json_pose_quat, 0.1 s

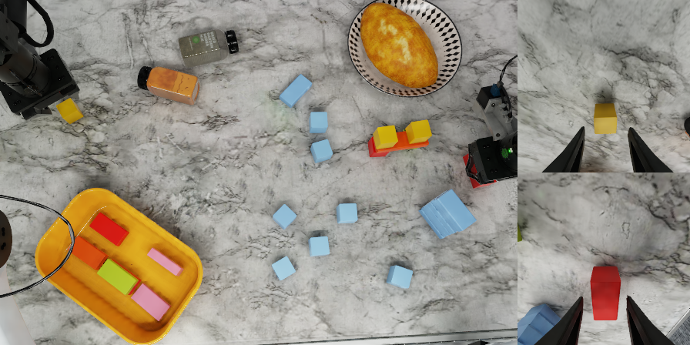R 325 -396 36, 4 -1 -100, 13 -99 1, 47. L 480 322 52, 6 -1 -100, 47 -88 4, 49. Camera 152 -3 749, 25 -1 -97, -6 -100 0
{"right": {"position": [0.325, -0.396, 0.036], "rotation": [0.006, 0.998, 0.064, 0.019], "gripper": 0.047}, "left": {"position": [0.480, 0.322, 0.052], "rotation": [0.014, 0.969, 0.245, 0.027], "gripper": 0.049}}

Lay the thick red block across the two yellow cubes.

{"right": {"position": [0.323, -0.396, 0.025], "rotation": [0.003, 0.998, 0.068, 0.005], "gripper": 0.048}, "left": {"rotation": [0.015, 0.969, 0.245, 0.028]}}
